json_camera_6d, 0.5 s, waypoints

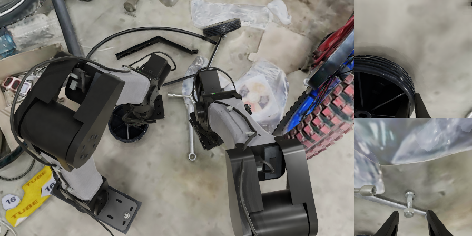R 80 44 814, -1 27 96, 43 87 -24, 40. L -86 1 846, -1 28 96, 99 -14 5, 8. Camera 851, 0 -26 -97
{"right": {"position": [0.080, 0.044, 0.814], "rotation": [0.903, -0.412, 0.119, 0.429, 0.872, -0.237], "gripper": 0.040}, "left": {"position": [-0.086, 0.001, 0.846], "rotation": [-0.148, -0.949, 0.277, 0.989, -0.139, 0.053], "gripper": 0.008}}

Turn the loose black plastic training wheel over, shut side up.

{"right": {"position": [0.030, 0.038, 0.753], "rotation": [0.878, -0.454, 0.152, 0.427, 0.887, 0.177], "gripper": 0.064}, "left": {"position": [-0.082, -0.027, 0.810], "rotation": [-0.381, -0.782, 0.494, 0.916, -0.392, 0.086], "gripper": 0.000}}
